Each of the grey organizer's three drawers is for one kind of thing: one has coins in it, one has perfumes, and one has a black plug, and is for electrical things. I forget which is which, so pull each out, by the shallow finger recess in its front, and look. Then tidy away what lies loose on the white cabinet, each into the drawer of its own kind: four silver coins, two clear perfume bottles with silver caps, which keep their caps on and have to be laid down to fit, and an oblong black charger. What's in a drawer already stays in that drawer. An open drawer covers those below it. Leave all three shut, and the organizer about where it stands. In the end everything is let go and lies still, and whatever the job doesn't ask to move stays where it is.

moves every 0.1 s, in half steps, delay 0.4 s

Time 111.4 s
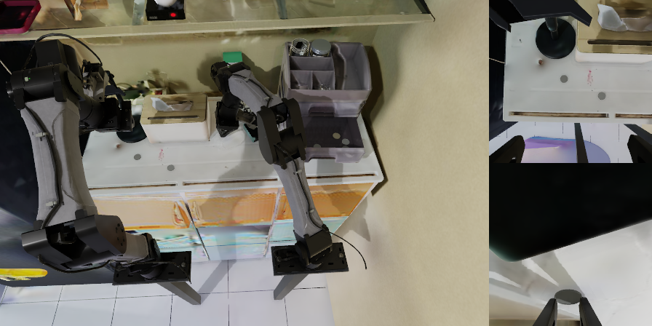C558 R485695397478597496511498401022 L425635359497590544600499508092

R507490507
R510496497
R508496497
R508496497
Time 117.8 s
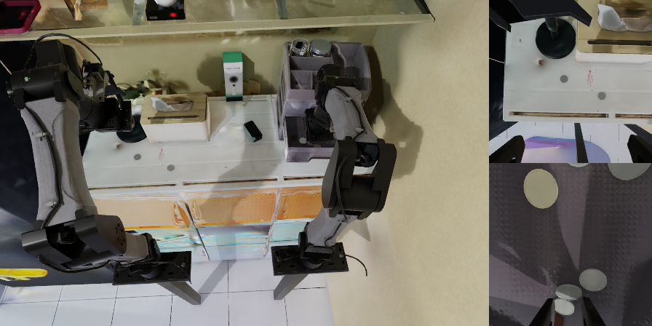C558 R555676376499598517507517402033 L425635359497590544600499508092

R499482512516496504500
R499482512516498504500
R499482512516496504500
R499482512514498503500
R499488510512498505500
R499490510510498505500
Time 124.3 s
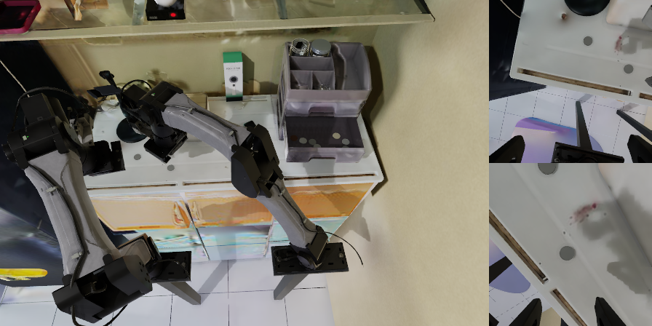C558 R449674361486598512551497586050 L418647336489592538596501527092

R483546510496494500500
R485540509496496500500
R487534507
R489532505
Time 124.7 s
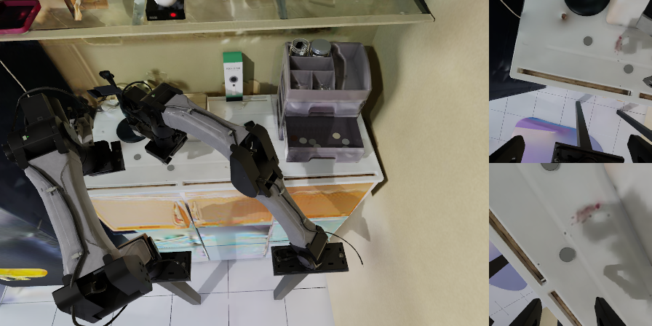C558 R449677361486598511548497587050 L418647336489592538596501527092

R489530505
R489530505
R489530505
R489530505
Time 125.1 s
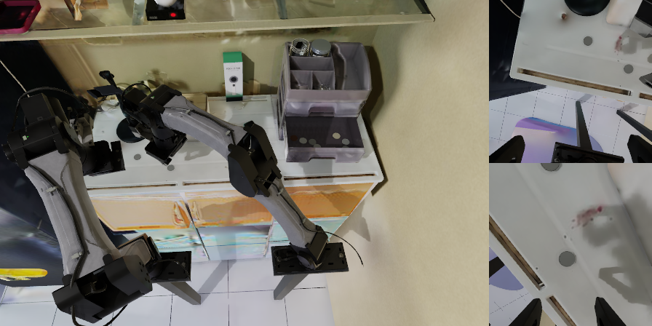C558 R448678361486598511547497588050 L418647336489592538596501527092

R489530505
R489530505
R489530505
R489530505
R492524503
R494512503
R496500502
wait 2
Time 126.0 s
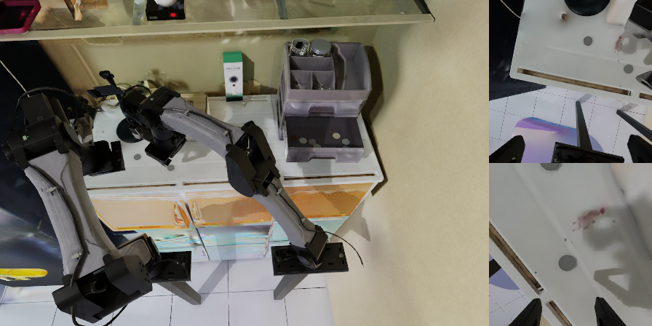C558 R447682362487599509547498588050 L418647336489592538596501527092

R496516502
R496532504
R496550504
R493550505
R489546507
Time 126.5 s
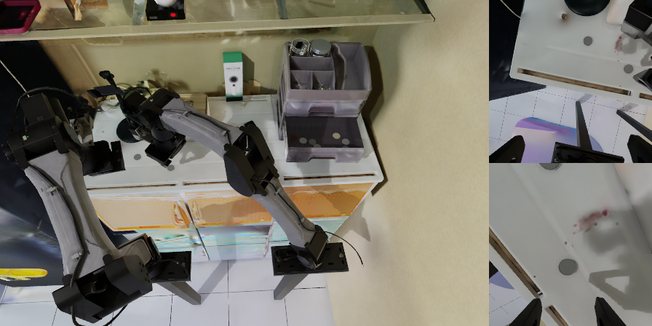C558 R447682362486599509547499588050 L418647336489592538596501527092

R489546507
R491534505
R491530505
R491526505
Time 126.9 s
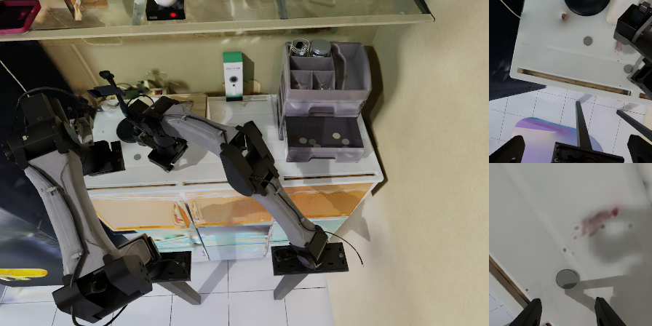C558 R447691362488599508547499588050 L418647336489592538596501527092

R494528503
R498528502
R498528502
R500528502498500500495
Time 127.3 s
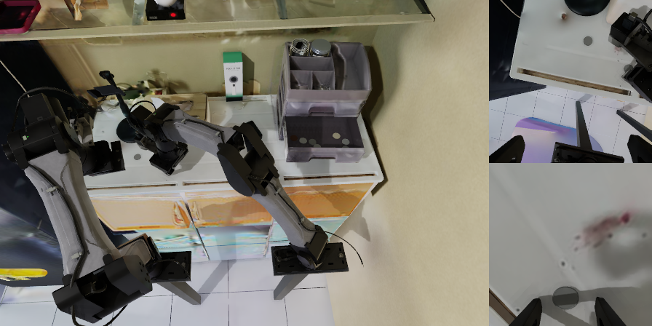C558 R446695362486599508547499588050 L418647336489592538596501527092

R500528500498500500495
R502528498498500498492
R505528494496500496492
R505528494496500496492
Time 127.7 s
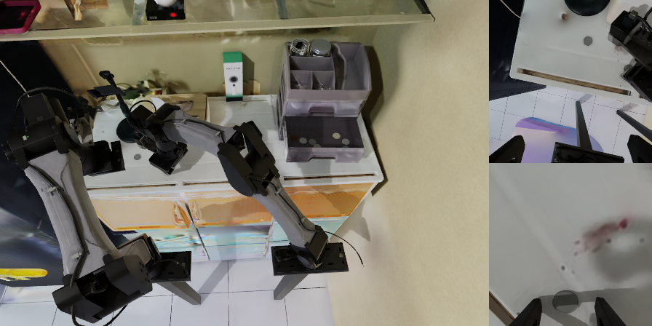C558 R445695363485598509547499588048 L418647336489592538596501527092

R507528493497500494492
R509528491497500494492
R511528491497500494492
R511528491495500493492
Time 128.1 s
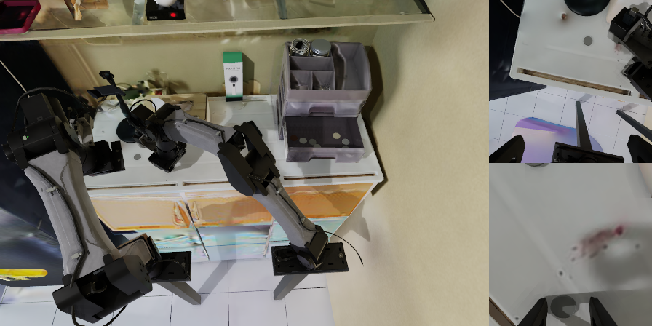C558 R445695364483598510547499588037 L418647336489592538596501527092

R513528489495500491492
R513528489495500491492
R513528487495500491492
R513528487495500491495
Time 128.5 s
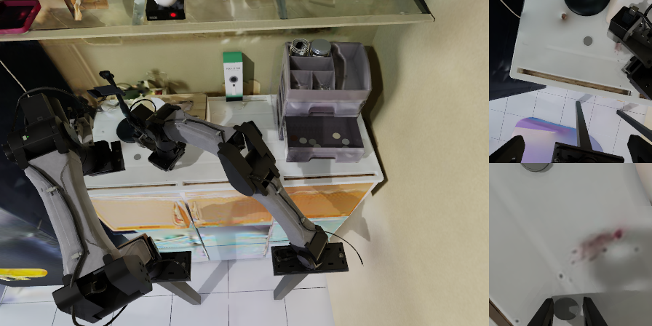C558 R444695364482598511547499588025 L418647336489592538596501527092

R513528487495500491495
R513506487495500491506
R513486487495500491500
R513486489495500491500
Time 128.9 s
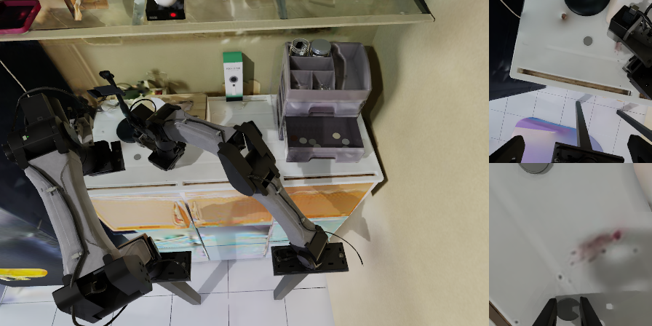C558 R444695364482598511547499588022 L418647336489592538596501527092

R511486489495500493500
R507486493
R505486492
R505486494
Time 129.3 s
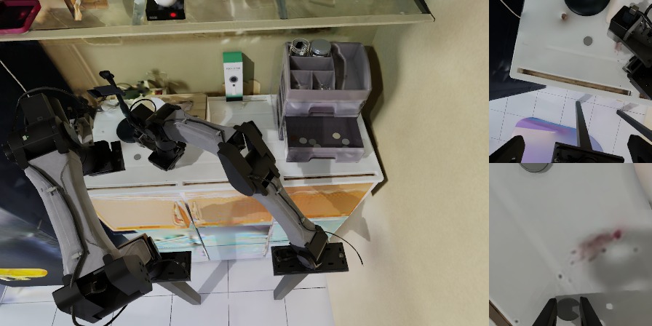C558 R445695364483598510547499588022 L418647336489592538596501527092

R503486494
R502486496
R502486496
R502486496
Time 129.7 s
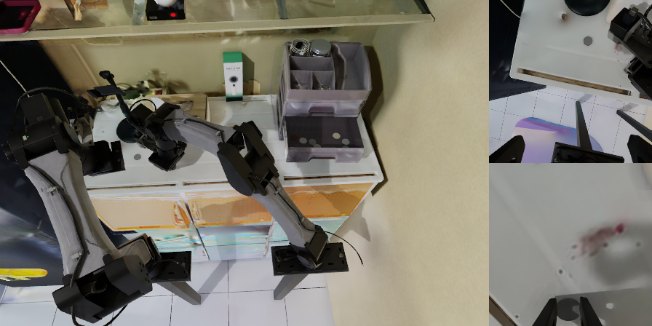C558 R445695364484598509547499588022 L418647336489592538596501527092

R502486496
R502486496
R502486496
R500486496
R500490498
R498494498
R498496500
R498496500
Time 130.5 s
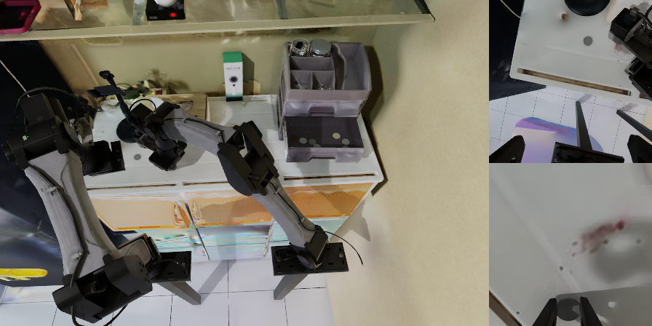C558 R446694363485599508547500588022 L418647336489592538596501527092

R496494500
R496494500
R496494500
R496494500
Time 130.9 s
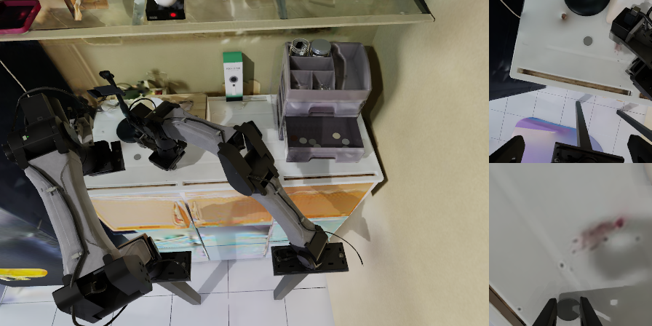C558 R446694363486599508547500588022 L418647336489592538596501527092

R496494500
R496496500
R496496500
R504464496502498500500
R513434493
R540434486505494492500
R567446477507492487500
R594454469510490483500
R578450480511492489500
R577446496517492492500
R582454506519492494500
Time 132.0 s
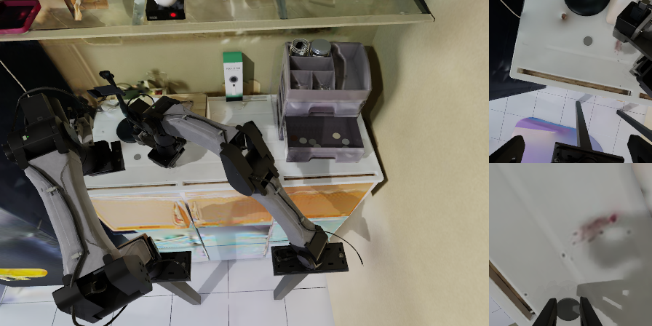C558 R449690361488599506546500589022 L418647336489592538596501527092

R600464506519490490500
R577464514519492494500
R570452523522492498500
R572446525522492500500
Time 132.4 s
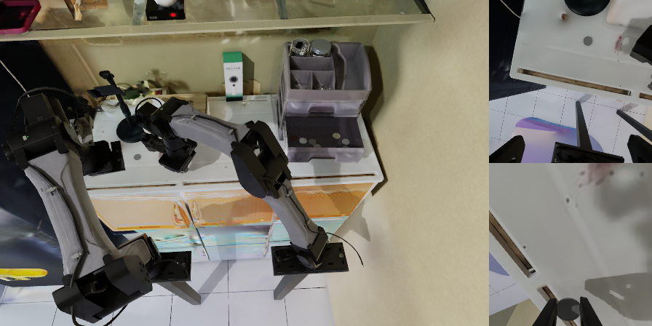C558 R461687356496600505541497591022 L418647336489592538596501527092

R588442525520492500500
R572444525520494500500
R585432529520492500500
R606424527518490498500
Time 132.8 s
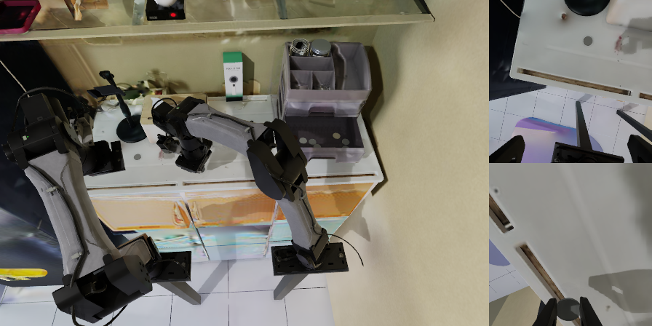C558 R473685356500600507538494592022 L418647336489592538596501527092

R634412526519490496500
R647400521519490494500
R632414508517488492500
R617432498513486489500
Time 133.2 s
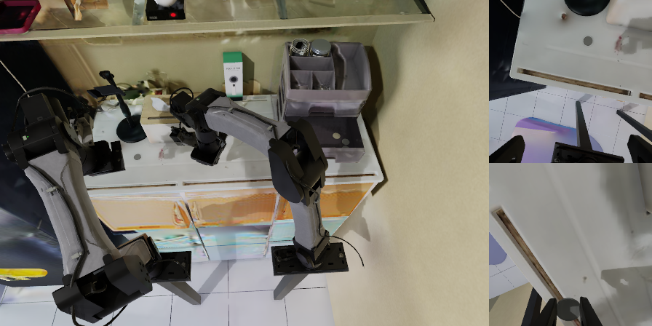C558 R484678360498599512537490593022 L418647336489592538596501527092

R605448493509486489500
R583464491507488489500
R583466491507488491500
R587464491509488491500
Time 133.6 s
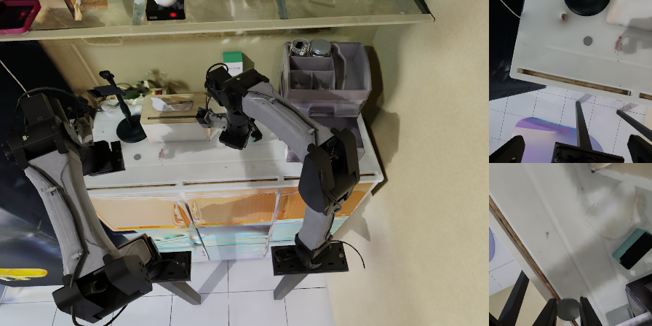C558 R503664365496598519536483592022 L418647336489592538596501527092

R599460492509490491500
R580464488509490493500
R577470490507488493500
R581476494507488493500
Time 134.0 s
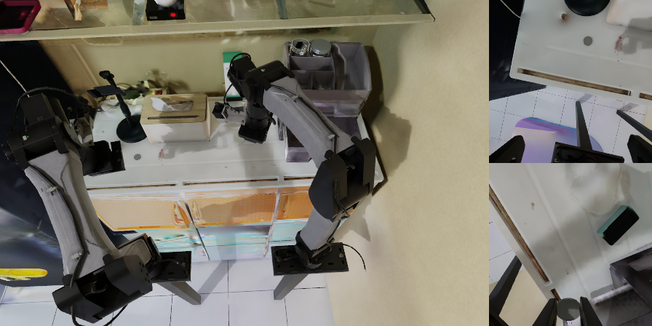C558 R514659367498598520532481593022 L418647336489592538596501527092

R594476502507488491500
R573476495509488493500
R566482499507486495500
R568486505507486495500
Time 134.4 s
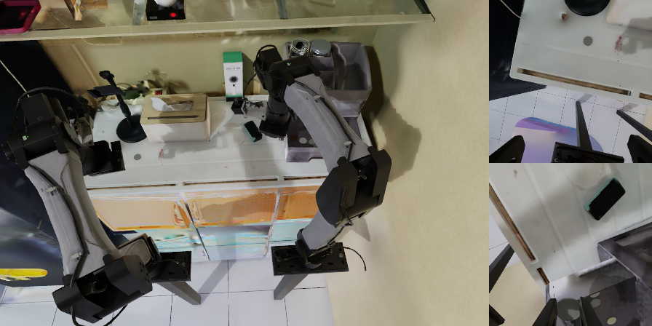C558 R527656368500598522530479593022 L418647336489592538596501527092

R583490513507488495500
R561490510506488497500
R555502516506488497500
R554514524506488499500
